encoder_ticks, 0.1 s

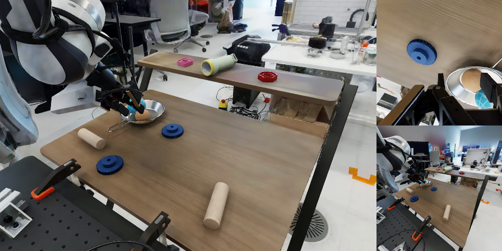R joints -16 31 32 -130 -111 150 93, 545 157 78, 54 -14 -83, -26 91 -32, 49. Camera 185 -321 401, 65 53 -55, 61 -79 -4
1871,2403,2412,568,784,3750,3106,49

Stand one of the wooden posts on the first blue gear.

1898,2385,2420,567,993,3747,2818,50
